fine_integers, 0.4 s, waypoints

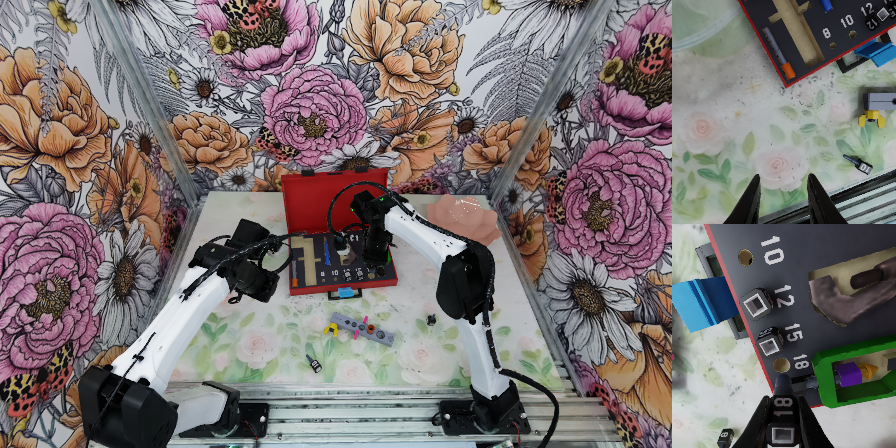R 378 -63 103, 2 5 -100, 99 -16 1, 21. L 252 216 185, 31 -14 -94, -41 -91 0, 33. Camera -137 54 881, 65 -1 -76, -1 -100 1
37785,-6289,10332,-23689,-20265,-664,2073,25217,21645,18524,29620,-6381,5115,3316

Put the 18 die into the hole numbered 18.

37766,-6507,9915,-23467,-20200,-987,0,25217,21645,18524,29635,-6300,5300,3384
